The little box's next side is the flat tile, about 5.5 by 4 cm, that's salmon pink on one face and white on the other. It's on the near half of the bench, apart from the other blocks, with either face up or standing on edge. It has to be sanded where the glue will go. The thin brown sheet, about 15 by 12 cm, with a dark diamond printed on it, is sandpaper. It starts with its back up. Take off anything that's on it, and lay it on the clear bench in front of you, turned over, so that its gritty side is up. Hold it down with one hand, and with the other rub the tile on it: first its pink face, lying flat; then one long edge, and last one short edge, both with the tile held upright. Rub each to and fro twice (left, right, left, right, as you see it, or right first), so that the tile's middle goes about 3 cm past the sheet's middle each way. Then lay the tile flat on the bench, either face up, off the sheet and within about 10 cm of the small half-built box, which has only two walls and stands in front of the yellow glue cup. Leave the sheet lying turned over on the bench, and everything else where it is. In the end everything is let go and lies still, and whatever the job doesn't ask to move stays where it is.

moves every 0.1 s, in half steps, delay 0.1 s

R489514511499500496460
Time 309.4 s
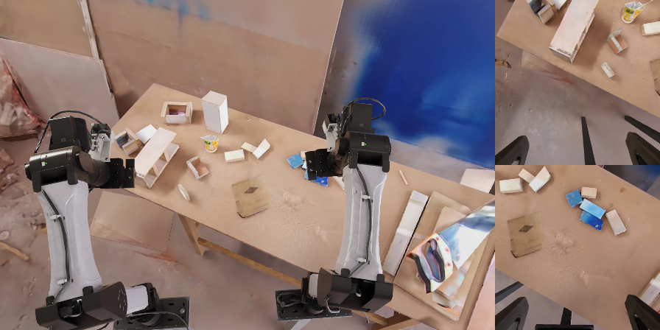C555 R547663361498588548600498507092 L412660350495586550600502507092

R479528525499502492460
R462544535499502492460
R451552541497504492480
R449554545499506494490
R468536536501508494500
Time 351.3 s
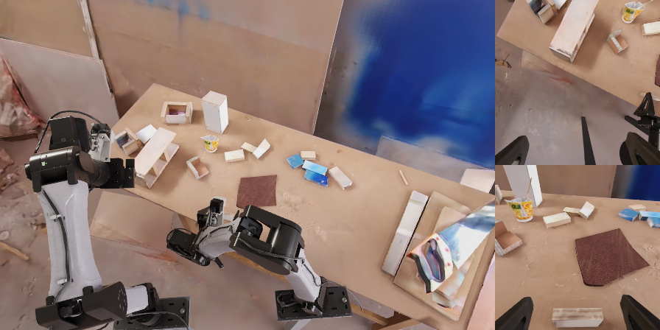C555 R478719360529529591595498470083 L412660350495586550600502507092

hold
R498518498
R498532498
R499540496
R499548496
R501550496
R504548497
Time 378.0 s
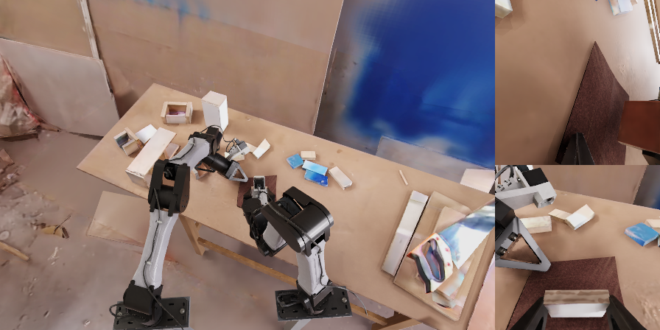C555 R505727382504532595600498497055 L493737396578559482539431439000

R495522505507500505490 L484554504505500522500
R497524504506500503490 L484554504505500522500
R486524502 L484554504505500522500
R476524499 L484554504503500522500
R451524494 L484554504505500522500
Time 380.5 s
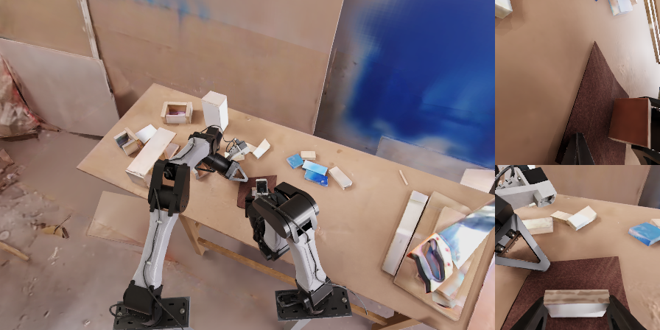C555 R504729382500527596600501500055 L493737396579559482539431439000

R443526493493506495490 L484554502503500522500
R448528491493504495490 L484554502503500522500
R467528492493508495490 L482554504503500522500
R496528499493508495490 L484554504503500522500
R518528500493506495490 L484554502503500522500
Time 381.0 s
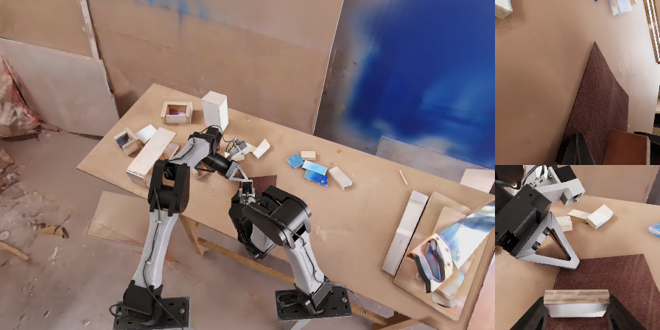C555 R494729381501527596600501499055 L493737396579559482539430439000

R553528503495504495490 L484554502505502522500
R579528504495502495490 L484554502503500522500
R577526504493500495490 L484554502503500522500
R573526502493496493490 L484554502505502522500
R569528501493492493490 L484554502505500522500
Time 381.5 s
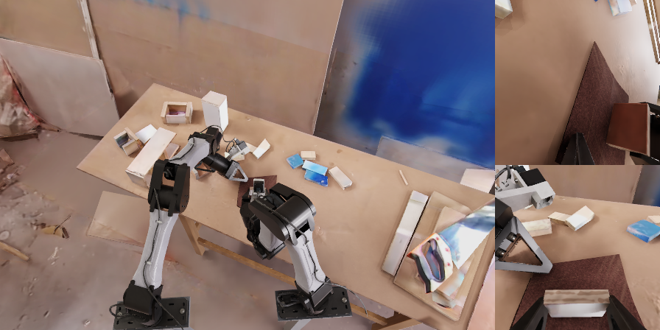C555 R505729383505527596600503494055 L493737396579559482539430439000

R559528500491492493490 L484554502503500522500
R548526500493492493490 L484554502503500522500
R530526498491488493490 L484554502503500524500
R507526495493488495490 L484554504503500524500
R487526494493490495490 L484554502503500524500
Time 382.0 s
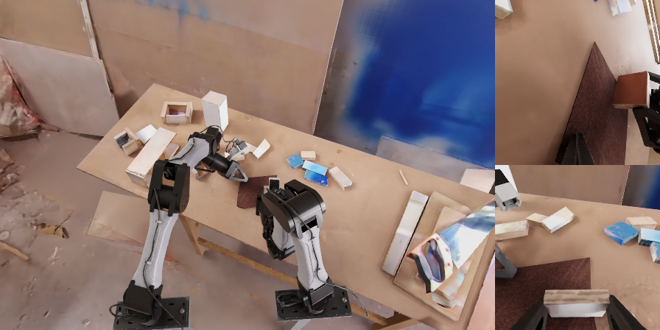C555 R517729384506527596600502493055 L493737396579559482538430439000

R465522493493490495490 L482554504503500524500
R455518492493492495490 L482554504503500524500
R458522487485490492490 L482554504505500524500
R474526485478490487490 L482554504503500524500
R489524479470490484490 L482554504503500524500
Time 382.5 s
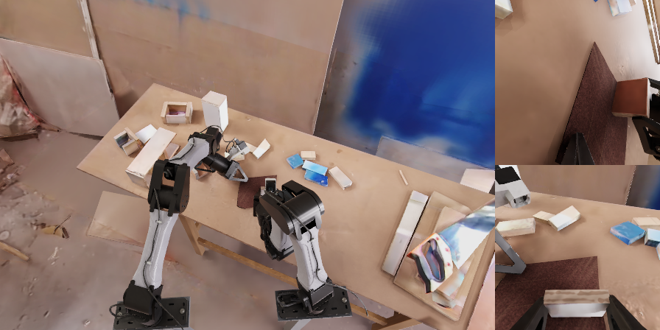C555 R513729383504528596600500495055 L493737396579559482538430439000

R495524474463490483490 L482554504503500524500
R492514473464486485490 L482554504503500524500
R489506475466484486490 L482554504503500524500
R487508478466482488490 L482554504503500524500
R489510479466482486490 L482554504503500524500
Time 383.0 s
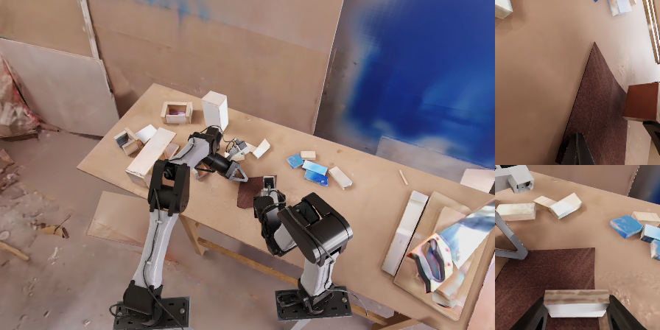C555 R513727379503541591600493499055 L493737396579559482538430439000

R489510477466480486490 L482554504503500524500
R491508477464480487490 L482554502503500524500
R493506477462478487490 L482554504503500524500
R493506477462478485490 L482554504503500524500
R492508473457476483490 L484554502503500524500
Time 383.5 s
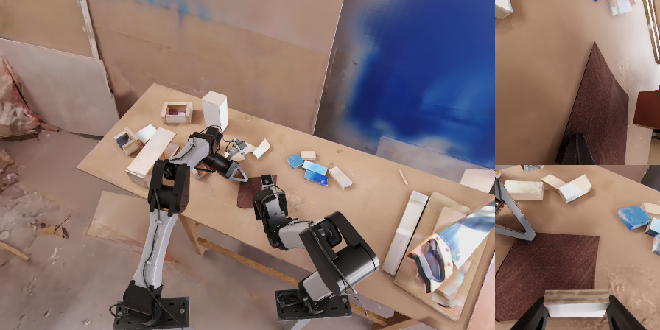C555 R513725375499556583599488509055 L493737396579559482538430439000

R494510467455474484490 L484554502503500524500
R495508464453474482490 L482554504503500524500
R497506462453472482490 L482554504503500524500
R497504462451472480490 L482554504503500524500
R497504462449472480490 L482554504503500524500
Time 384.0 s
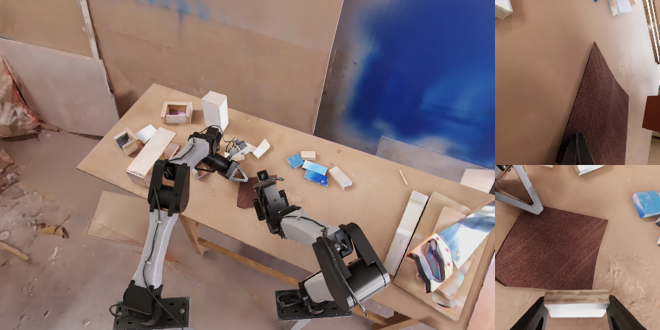C555 R513725371497574568595482524055 L493737396579559482538430439000

R499502460449472480490 L482554504503500524500
R498506458447470481490 L482554504503500524500
R502518453445470477490 L482554504503500524500
R504524451440470476490 L482554504503500524500
R505526449440470476490 L482554504503500524500
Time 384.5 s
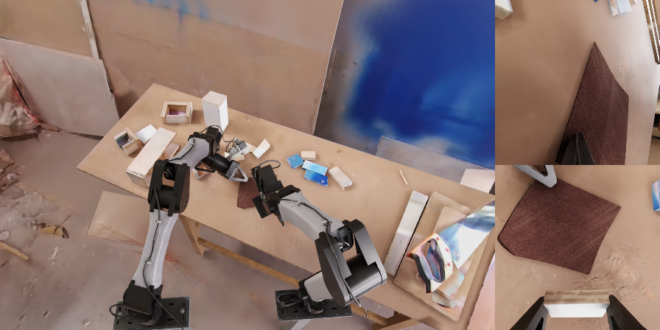C555 R513722367499588548589478541055 L493737396579559482538430439000

R507522447441472478490 L482554502503500524500
R509522446441472478490 L484554502503500524500
R511520444439474478490 L484554502503500524500
R509520448439472478490 L482554504503500524500
R507518449439472478490 L482554504503500524500
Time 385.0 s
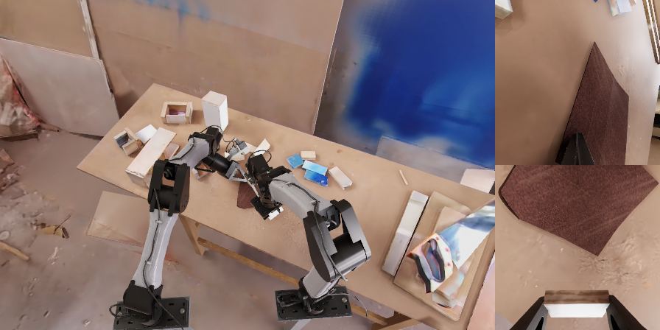C555 R513724362508597523578480559055 L493737396579559482538430439000

R506522451441472480490 L482554504503500524500
R504526451441472480490 L482554502503500524500
R502530455445476483490 L482554504503500524500
R499528460452478486490 L482554504503500524500
R495526462458480489490 L482554504503500524500
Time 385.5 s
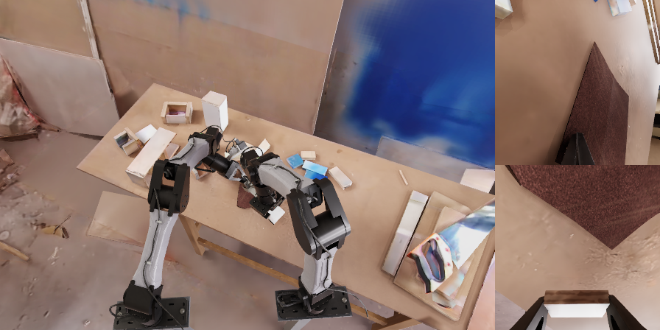C555 R514728359518598500568487572055 L493737396579559482538430439000

R494518467467484492490 L482554502503500524500
R490518471471486494490 L482554504505500524500
R490518473473488493490 L484554502503500524500
R489520477473488493490 L484554502503500524500
R493518475473490495490 L482554504503500524500
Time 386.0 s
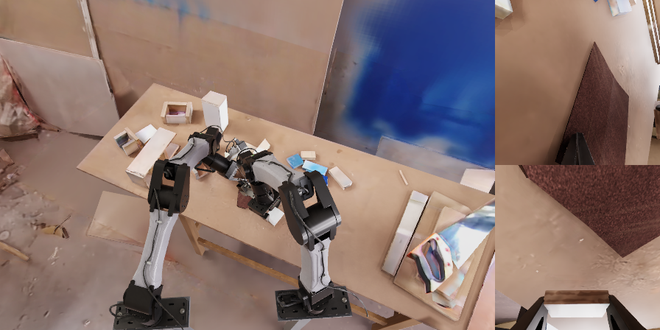C555 R514731358522597493563491577055 L493737396579559482538430439000

R495512474477492495490 L482554504503500524500
R498508472477494497490 L482554504503500524500
R498508472479494497490 L482554504503500524500
R498508472479494497490 L482554504503500524500
R498508472479494497490 L482554504503500524500
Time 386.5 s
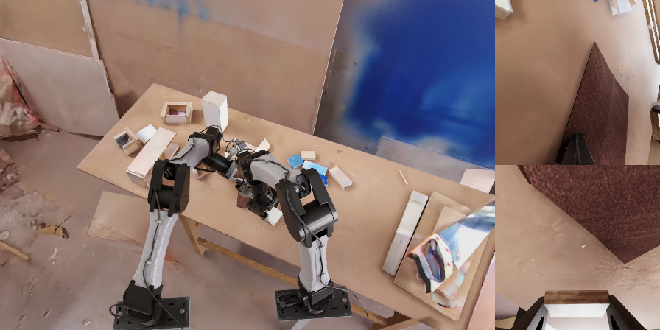C555 R513732359523597492561492579055 L493737396579559482538430439000

R497506474481496496490 L482554504503500524500
R497504478486498498490 L482554504503500524500
R500500484490500499490 L482554504503500524500
R501498490 L482554502503500524500
R501498496 L484554502503500524500
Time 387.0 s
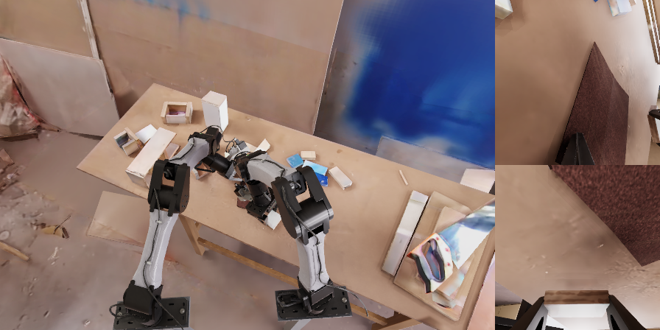C555 R513733355524596484560498580055 L493737396579559482538430439000

L484554502503500524500
L482554504503500524500
L482554504503500524500
L482554504503500524500
L482554502503500524500
L482554504503500524500
R501512504 L482554504503500524500
R501522504 L482554504503500524500
R501526504 L482554504503500524500
R501528506 L482554504503500524500
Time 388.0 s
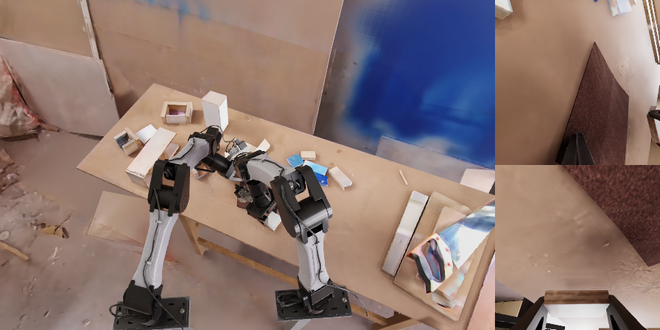C555 R513734354525595482560500580055 L493737396579559482538430439000

R501528506 L482554502503500524500
R501528504 L484554502503500524500
R502530502 L482554502503500524500
R502532500 L482554502503500524500
R504528499 L482554504503500524500
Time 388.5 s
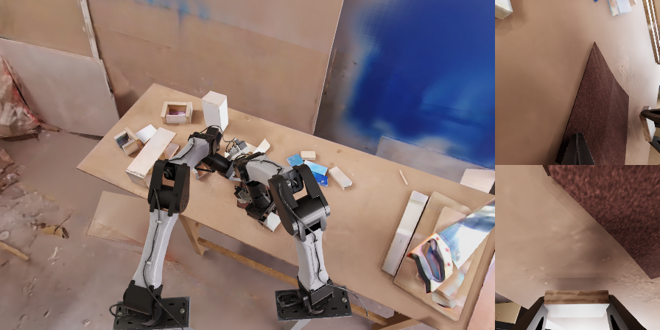C555 R512736355525595482560499580055 L493737396579559482538430439000

R504524499 L482554504503500524500
R502518502 L482554502503500524500
R502514502 L482554504503500524500
R504514499 L482554502503500524500
R504514499 L482554502503500524500
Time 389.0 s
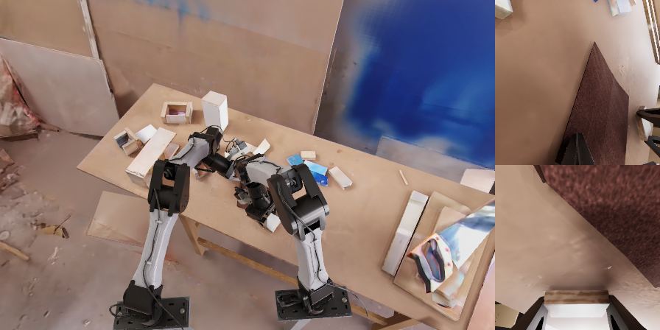C555 R512738355524595483560499580055 L493737396579559482538430439000

R504510499 L482554502503500524500
R502508500 L482554502503500524500
R502508500 L482554502503500524500
R502498500502498500522 L484554502503500524500
R502488500502498500522 L482554502503500524500
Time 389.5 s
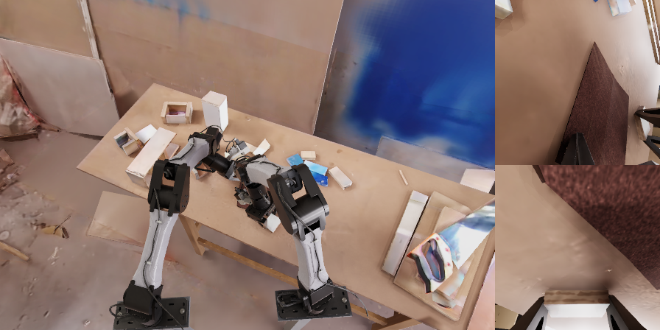C555 R512739355524595483560499580055 L493737396579559482538430439000

R502486500502498502519 L482554504503500524500
R502484502 L482554504503500524500
R501466496500504502500 L482554502503500524500
R501446492498508500500 L482554502503500524500
R501440490498524502500 L482554502503500524500
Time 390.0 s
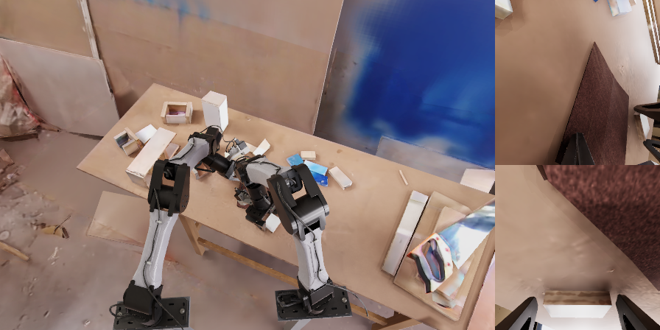C555 R513739354525595482559500581075 L493737396579559482538430439000

R499438492499538504500 L482554502503500524500
R500444498503550504500 L482554502503500524500
R503446504504556503500 L482554502503500524500
R501452506506560503500 L482554502503500524500
R499456508508560503500 L484554502503500524500
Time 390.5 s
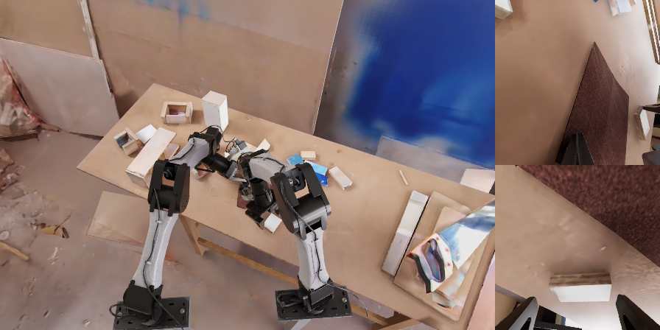C555 R513735354520595475574502567075 L493737396579559482538430439000

R501460506506562501500 L484554502503500524500
R499460508506562501500 L482554502503500524500
R499462510506562501500 L482554504503500524500
R501464508506562501500 L482554504503500524500
R501466508506562501500 L482554504503500524500
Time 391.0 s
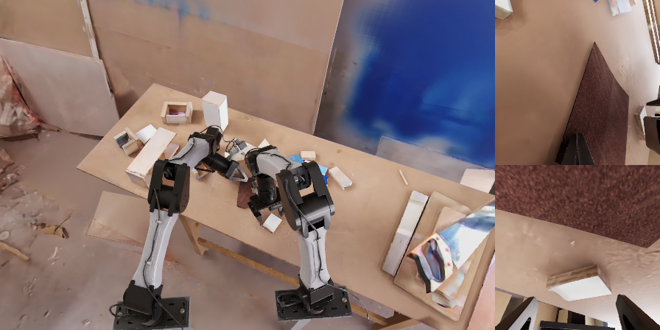C555 R514734355511595471592501539075 L493737396579559482538430439000

R501466508506562501500 L482554504503500524500
R501466508508562503500 L482554504503500524500
R499468510508562503500 L482554502503500524500
R501470510508562503500 L482554502503500524500
R500474512508562503500 L482554502503500524500
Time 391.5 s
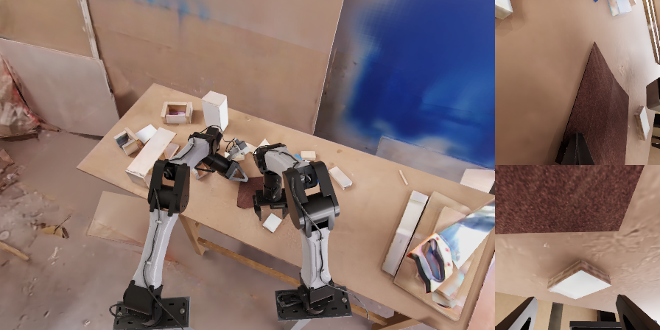C555 R515733356502595469600500506075 L493737396579559482538430439000

R500478512508562503500 L482554502503500524500
R500476512508562503500 L482554502503500524500
R500476514510562501500 L482554502503500524500
R502476514510562501500 L484554502503500524500
R504476514510560501500 L482554502503500524500
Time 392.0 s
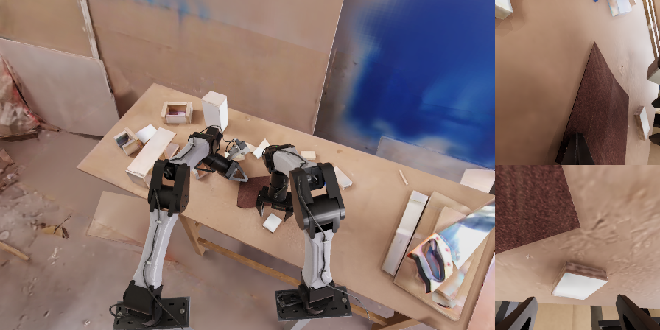C555 R516734356493595470596498472075 L493737396579559482538430439000

R506476511508560499500 L482554502503500524500
R505476509508552499500 L482554504503500524500
R505476507506542499500 L482554502503500524500
R501476508506530499500 L482554502503500524500
R499476510508520501500 L482554502503500524500
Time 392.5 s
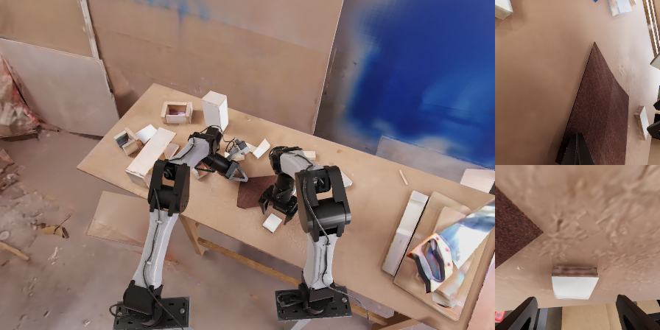C555 R518734356487595472585495447075 L493737396579559482538430439000

R499476510508514501500 L482554502503500524500
R499476508508510503500 L482554502503500524500
R499476508508508503500 L482554502503500524500
R499476508508508503500 L482554502503500524500
R501478508508506501500 L484554502503500524500
